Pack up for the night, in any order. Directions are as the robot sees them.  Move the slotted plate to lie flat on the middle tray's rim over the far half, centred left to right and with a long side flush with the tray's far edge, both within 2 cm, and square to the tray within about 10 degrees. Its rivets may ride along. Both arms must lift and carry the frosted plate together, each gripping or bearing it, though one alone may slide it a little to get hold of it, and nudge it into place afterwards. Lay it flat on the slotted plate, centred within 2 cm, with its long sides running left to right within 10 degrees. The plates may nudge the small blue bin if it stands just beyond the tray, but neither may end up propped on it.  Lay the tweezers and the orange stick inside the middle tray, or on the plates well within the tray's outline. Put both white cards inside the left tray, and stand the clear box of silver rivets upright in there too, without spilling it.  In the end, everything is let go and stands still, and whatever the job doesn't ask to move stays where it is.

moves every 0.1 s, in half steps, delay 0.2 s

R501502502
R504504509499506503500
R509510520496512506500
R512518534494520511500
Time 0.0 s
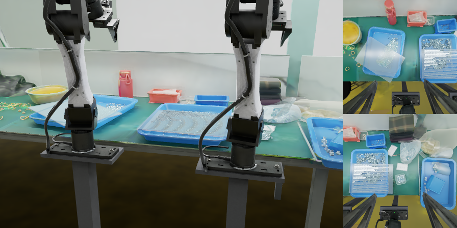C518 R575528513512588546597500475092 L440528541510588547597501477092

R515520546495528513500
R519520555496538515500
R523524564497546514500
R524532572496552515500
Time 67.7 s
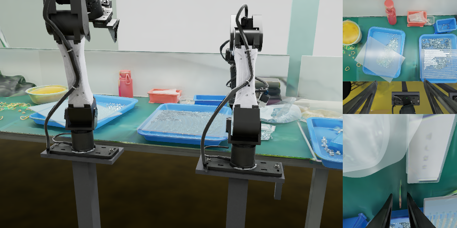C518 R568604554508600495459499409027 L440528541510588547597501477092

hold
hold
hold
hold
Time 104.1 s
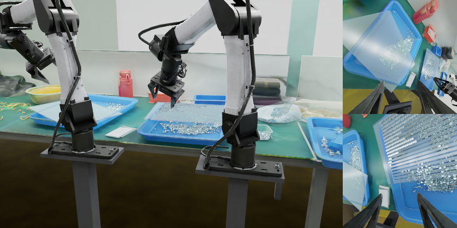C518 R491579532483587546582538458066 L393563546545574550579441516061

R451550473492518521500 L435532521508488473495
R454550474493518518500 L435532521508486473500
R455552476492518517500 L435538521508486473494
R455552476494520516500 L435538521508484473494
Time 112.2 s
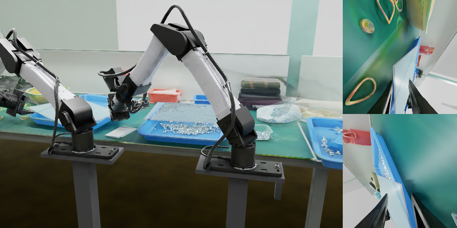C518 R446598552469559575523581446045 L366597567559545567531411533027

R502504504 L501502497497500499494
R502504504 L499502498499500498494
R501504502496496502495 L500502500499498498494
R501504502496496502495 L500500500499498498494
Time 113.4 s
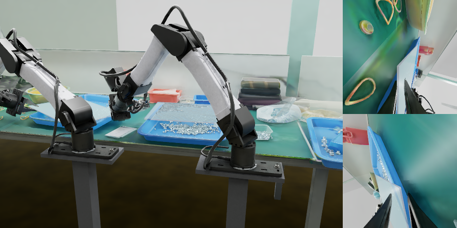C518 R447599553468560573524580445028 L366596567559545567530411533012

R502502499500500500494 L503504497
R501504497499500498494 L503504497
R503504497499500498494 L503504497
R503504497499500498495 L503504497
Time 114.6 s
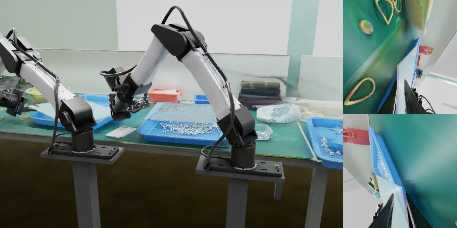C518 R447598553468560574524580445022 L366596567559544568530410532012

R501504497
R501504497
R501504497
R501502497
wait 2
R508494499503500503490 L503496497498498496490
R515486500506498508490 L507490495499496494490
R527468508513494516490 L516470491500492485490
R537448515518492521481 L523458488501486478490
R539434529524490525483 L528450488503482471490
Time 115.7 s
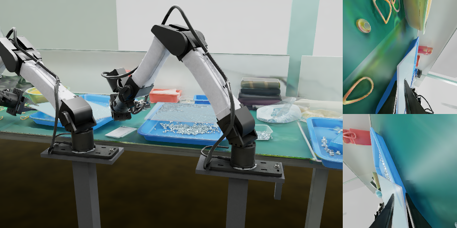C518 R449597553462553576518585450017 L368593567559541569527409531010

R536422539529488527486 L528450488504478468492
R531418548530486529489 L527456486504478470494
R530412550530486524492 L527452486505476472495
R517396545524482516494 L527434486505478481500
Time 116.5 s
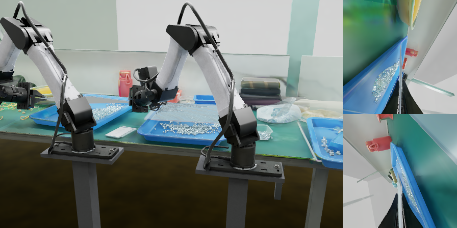C518 R462585565444534576501592460005 L380581562548530582502406534004

R565428516522486499496 L568446497511496491496
R572438515519488498496 L576456494509496492496
R568442512519488498497 L572460491509496490496
R569440514519488498497 L575458492509496492496
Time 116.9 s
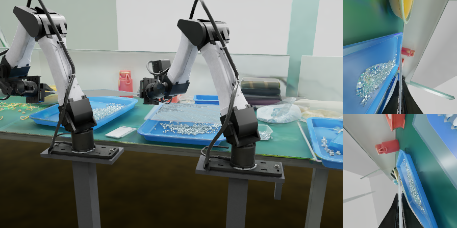C518 R474581568441531574502593463005 L392578561544529585501405532004

R572442517517488499497 L577460493508496492496
R570446516515488500497 L574462495506496493496
R572448517515488500497 L576466496506496493496
R575448518515488500497 L581470496508496492496
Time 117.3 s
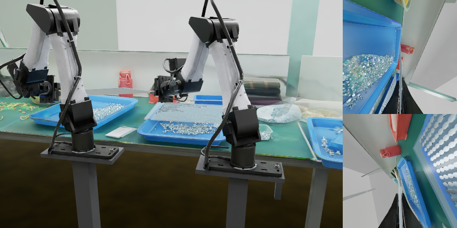C518 R486579570437530572503593464005 L404576560540528587499405530004

R571450518514488498497 L575474496505496491496
R571454520514490498497 L577474497505496491496
R575456522515490500497 L580472499506496493496
R571456524515490500497 L576472500506498493496
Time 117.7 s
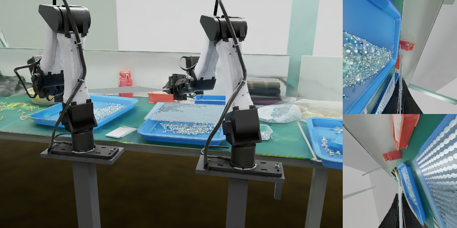C518 R497578572435530570505594465005 L416575559537527589498405530004

R570456527515490500497 L577474502506496493496
R572456530515488500497 L579474501506496493496
R565456531515488500497 L572474502508496494496
R565460531515488500497 L572474502509496496496
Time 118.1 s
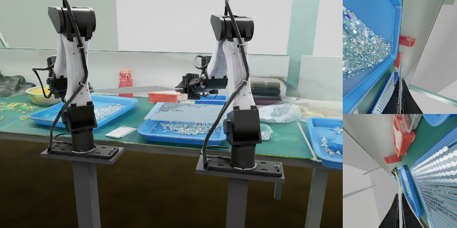C518 R510578574432529568506594465005 L429575558534527590496405530004

R569468534514488498497 L578478504509496496496
R564472532513490499497 L571478502508496499496
R565470529513490499497 L574478499508496499496
R570470527515488500497 L578476495510494498496
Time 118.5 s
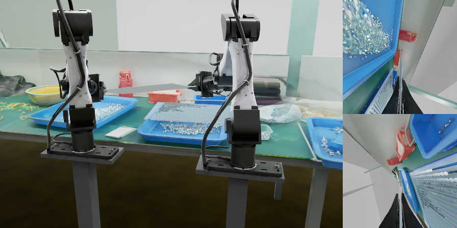C518 R523577577429529565507594466004 L443575558530527591494405531004

R561468526515490500497 L570478496510496498496
R561470522514488498497 L570482490510494498496
R566470517514488498497 L574484484510494498496
R559470516514490498497 L565482485510496498496
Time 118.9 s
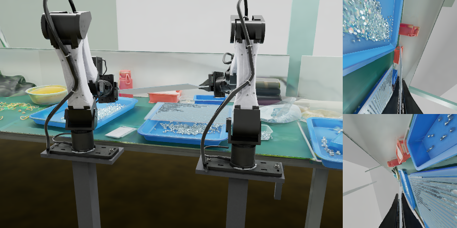C518 R533577579427528563508594467004 L454576557527527592493405530004

R558470512515490500497 L565482485511496500496
R564470512513490499497 L573484482510496498496
R559472512513490499497 L567486484508496499496
R559478505513490499497 L568488480506496499496
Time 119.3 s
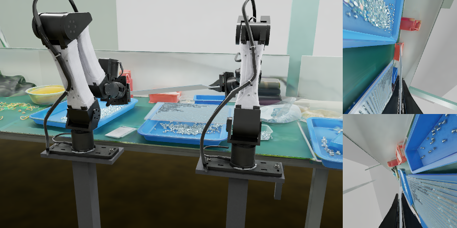C518 R544577578425527560509594469004 L467576553524526594492404528004

R563480499512490502497 L574486475507496501496
R559474501513492501497 L568484480509496501496
R562470497515492500497 L569480477509496501496
R559470496513492499497 L568482475509496501496
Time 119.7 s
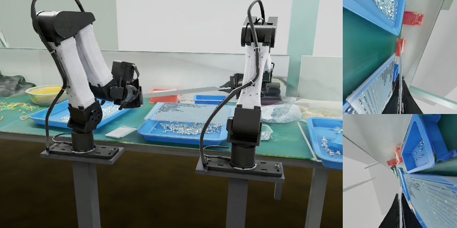C518 R552579576423527557510594468004 L475577548521526594491405528004

R559472495513492501497 L565482474509496501496
R540476502513494501497 L545482487507496501496
R530484504513494501497 L535490490508498503496
R528488503512494502497 L535494490507498501496
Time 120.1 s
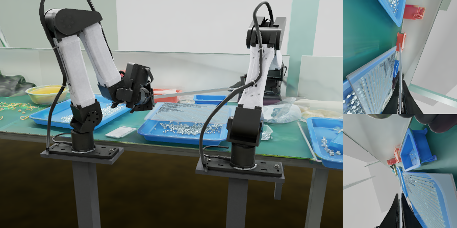C518 R560578573421527555511595469004 L484578543520524595490404527004

R529492503513494501497 L537498489505498502496
R528490503512496502497 L534496492506498504496
R524486505513496501497 L529494496506498504496
R517482510513496499497 L522490501505500502496
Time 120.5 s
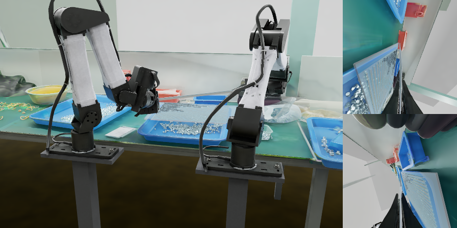C518 R564581571420527554511595470004 L488580540518524595490404527004

R511484511513498499497 L516492502505500502496
R506488508511498500497 L512496503505500502496
R506494504509498501497 L512502502506500504496
R503502501507498501497 L509506501506500504496
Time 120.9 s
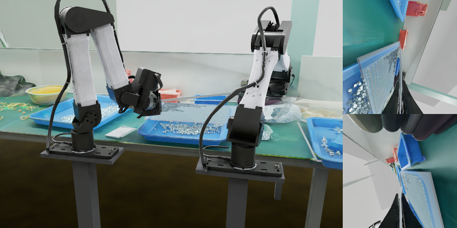C518 R565581571420526553512595471004 L489581539518524595489404526004

R501502502507498501497 L506504499504500505496
R497502503505498502497
R497498503505496502497
R495496504505496502497 L504496500
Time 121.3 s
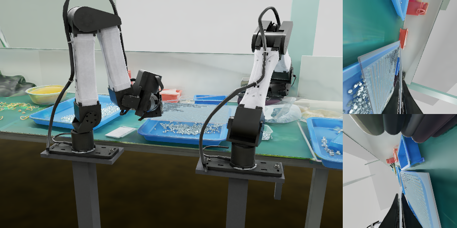C518 R566582571420526554512595472004 L490582539519523596489404525004

R498496505507496501497 L504496500
R496494506507496501497 L503496503
R496494506 L503496503
R498492505 L503496503
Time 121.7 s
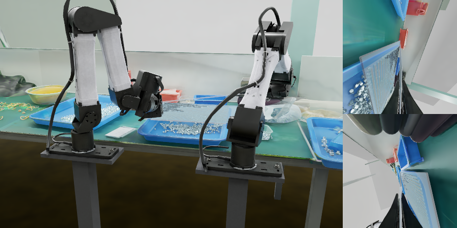C518 R566582570420525554511595472004 L490582539518523596490404525004

R500490504 L503494503
R501488506 L503496503
R500490504 L503496503
R502492504
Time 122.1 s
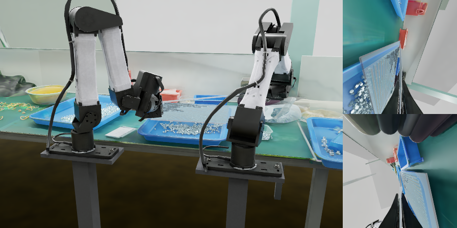C518 R566582571419524554511596473004 L490582539518522596490403524004

R501496502
R501496502
hold
hold
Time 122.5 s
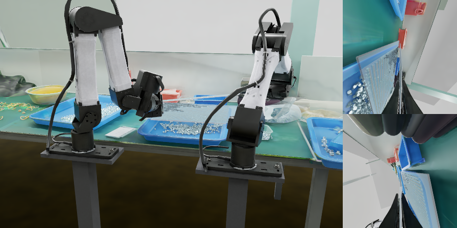C518 R566582571419524554511596474004 L490581539518522596490403524004

hold
R502502504498500494508 L504506500497502503508
R504508505495500489500 L509510501494502507500
R506524504490498476500 L511522500487506516500
R504540500487496464500 L509534496482510523500
R502546499487494455500 L510536493478514525500
R499552498484494452500 L509544492477516527508
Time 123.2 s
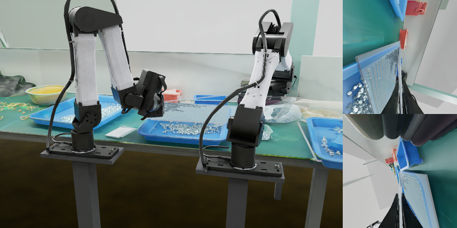C518 R567582571420531552517594469006 L491582540516526595496404527006

R497552497486496458508 L507544491479516522500
R496558495484496457500 L506550489479518522500
R493560494480496458500 L503552488477520523500
R493558494480496458508 L503556488475520524508
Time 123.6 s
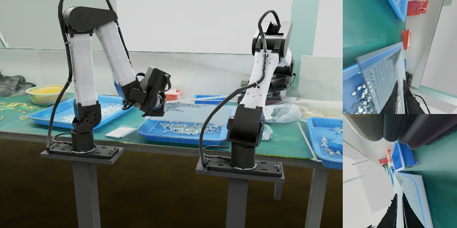C518 R568585572425544549531590468009 L492584541513532594505405532008

R491554493479498461500 L504558485475522524500
R490554487479498466500 L498558481475522524500
R487548484478498468508 L494558476475520522500
R487544484478500470500 L493558475476520521500
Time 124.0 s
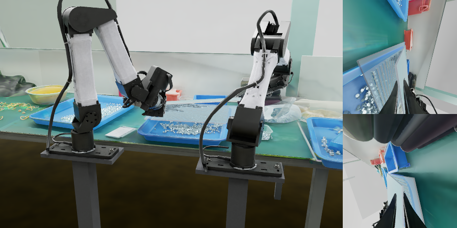C518 R568588572429553547541585467012 L492585541513536592511407535009

R487538484480500474500 L493556475479518518500
R485530485482500479508 L493554475478518516500
R487528484484500483500 L493554475480518513500
R487524484485500485500 L493554475480516513500
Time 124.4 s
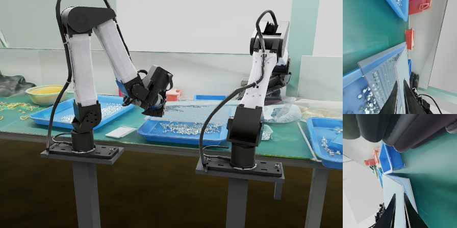C518 R568590572432558545546581464014 L492586541513538592515408536009

R487522484486500487500 L493554475479516511500
R488516488488500488500 L496550476481516510500
R488506492492500491508 L497544477483514507508
R489500496495500493500 L498538479486512508500
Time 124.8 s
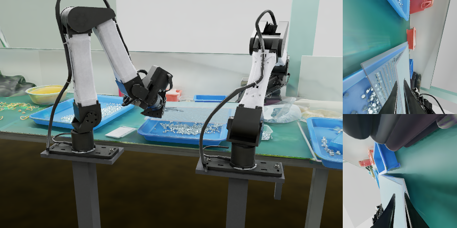C518 R568593570435563543550577460017 L491588541514542590517410539011

R491498499 L502526484490510507500
R498496501499500503508 L507512491496506502508
L508508492497506499500
L508504494
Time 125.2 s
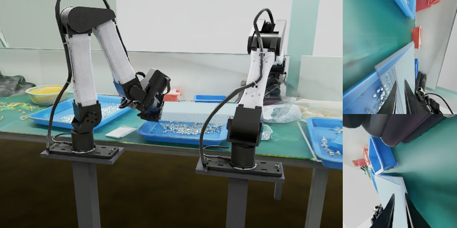C518 R567594570437566541553575460019 L490593539515547587522412543013

R503496503 L509492501
R503496503 L510490502
R503496503 L508490503
R503496503 L508490503
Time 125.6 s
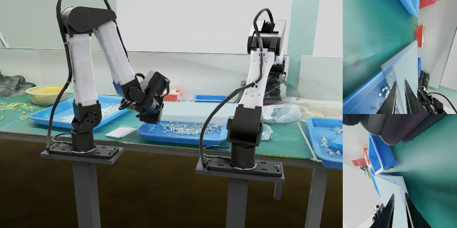C518 R566594569437567540553574459019 L490594538515548586523413544014

R502496504 L507492501
R502498504 L507492501
R502498504 L505492502
R502498504 L505492502
R502498504 L505494502
L505494502
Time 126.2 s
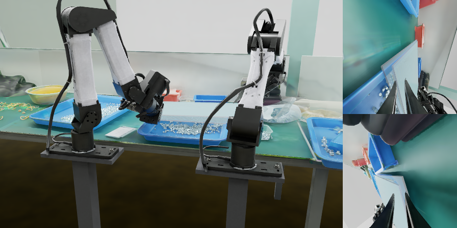C518 R566593569437567540553574459019 L490594538516548586523413544014

L505494502
R504496505 L505494502
R505492507 L505494502
R503486507503502501514 L503494503
R501480508503502501511 L503496503
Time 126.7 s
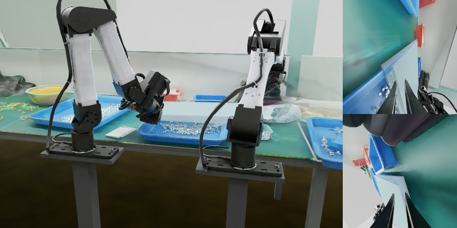C518 R566593570437566540552575458022 L490594538516548586523413544014

R517482495502500499505 L502494504
R532484484506498498500 L498494505
R539474483507498497500 L503490507502496499508
R539462483509496496500 L504486509
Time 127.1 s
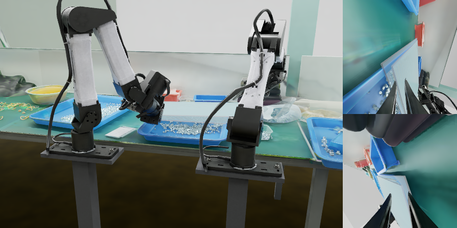C518 R567591569436566539549574455031 L491594537517548586524413544014

R539456485512496493500 L500478511502494499514
R537458484516494491500 L494470511504494498510
R530470485515494489500 L484470494505490496500
R530476489514496487500 L473478477506488493500
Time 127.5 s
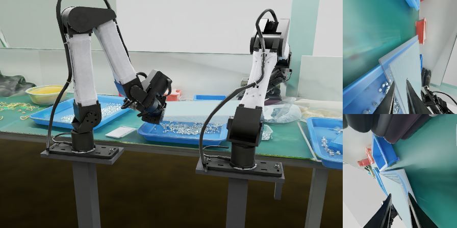C518 R570587566433564537547575454030 L493593536519551584529415545025

R526478495513496486500 L475478482507486491500
R524478496513496486500 L471468493508480488500
R524478496513498486500 L470462500509476490500
R524478496512498486500 L474452505511476489500
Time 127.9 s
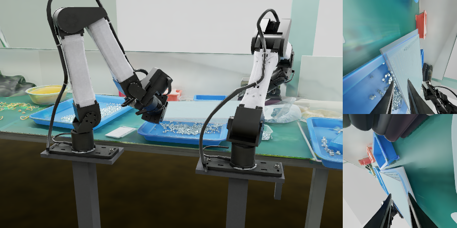C518 R570587565433564538547576455030 L493593530523553582533417545025

R520480496510498487500 L480448513512474486500
R514486496507498491500 L483446516513474484500
R509502496501498493500 L482448514514474481500
R507512495 L477452512514474481500
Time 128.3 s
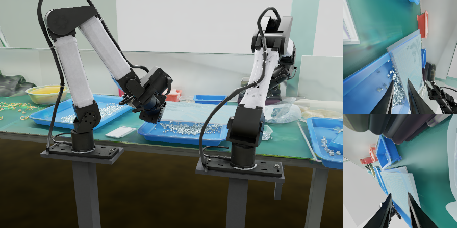C518 R572583565435564541550577460030 L493591528522555581535418546025

R505514496 L474454511514474483500
R503512497 L472456512513476484500
R501510497 L474460515513476486500
R501510497 L476464519513476486500
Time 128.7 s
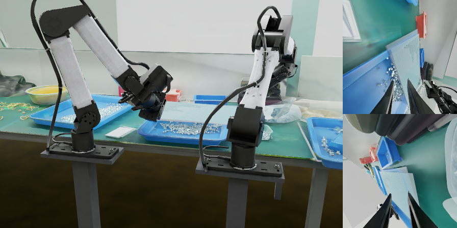C518 R573583565436565541552576460030 L492589526522554581534418546025

R500508500 L476470521512476486500
R500508500 L476470521512476486500
R500506500 L476470521512476486500
R500506500 L476470521512476488500
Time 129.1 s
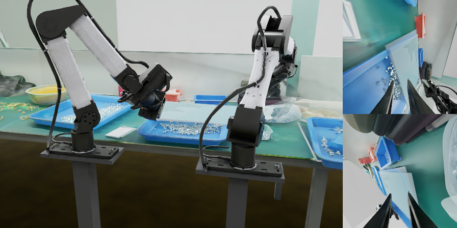C518 R573583565436566540552575460030 L492588526523553581533417545025

R500506500 L477474518511478491500
R500506500 L483482516508482494500
R500506500 L489484511507488495500
R500506500 L497490508505494496500
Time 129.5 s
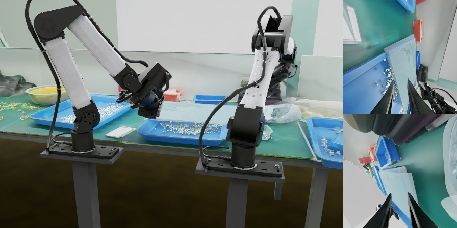C518 R573583565436566540552575460030 L490586527518550585526414545025

R500506500 L500494504
R500506500 L501496502
R500506500
R500506500
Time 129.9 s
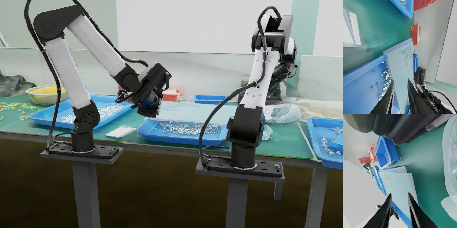C518 R573583565436566540552575460030 L489585528516548586524413544025

R498504501
hold
hold
hold
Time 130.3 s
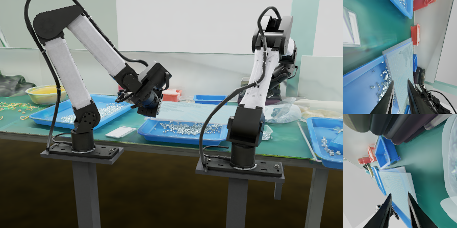C518 R573584565436566540552575459030 L489584528517548586523413543025

R499498498500500496500 L498494501499504507500
R498496494501498491500 L494488501497506512500
R496496485499496478500 L488488498494512527505
R493496473501492467500 L486496497492518536505
R493490464502490458495 L483502496489522541508
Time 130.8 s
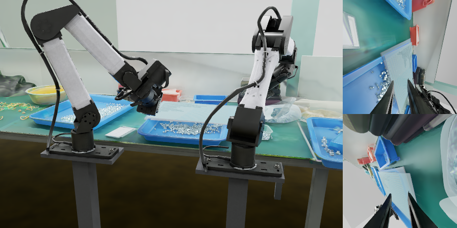C518 R574587564439569539555572458030 L487582529514550586530415544028

R493476464506486452495 L482508494488526544505
R491474465508484449495 L483508492487530545507
R491482463506484447500 L483510492486532548505
R493488459503486446500 L483510492485534546507
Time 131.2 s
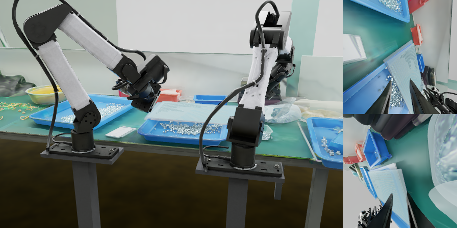C518 R574587559452580537570560461024 L483582528511557581552427545037

R496492460503486446500 L483510492485534546505
R498492460503488446495 L483510490484536544506
R500492459503488446495 L483510492484538544505
R501492456503490446500 L483510490481540543507
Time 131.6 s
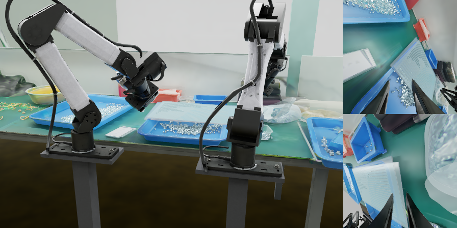C518 R573588553470589536584542466020 L478583528508565575572444541045

R503494455505490446500 L483512490481542541505
R503496455505492446500 L483512490480544539507
R503498455503492446500 L482512488479544537505
R505506455502494449495 L482512488478546535506
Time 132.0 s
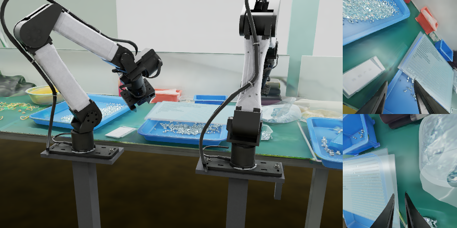C518 R572589548491592537593521471019 L473584527506573568587463532054

R506514454502496454495 L484512487477548534505
R507526460500498465500 L484512487478552531507
R506536467499498477500 L483514486478554531505
R501532482500498485500 L483516486478554529507
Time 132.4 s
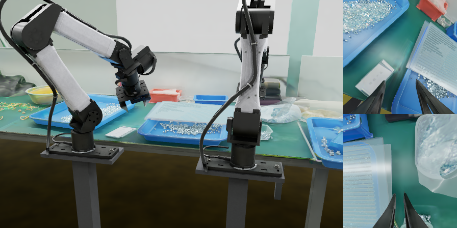C518 R572593543506592539596505473014 L469585527505580560596479520062

R492526492498498490500 L483516486479556527505
R481510506499498492500 L485518485477558523507
R473504514496498495500 L484520483478560520505
R471498514 L488524481478562516507
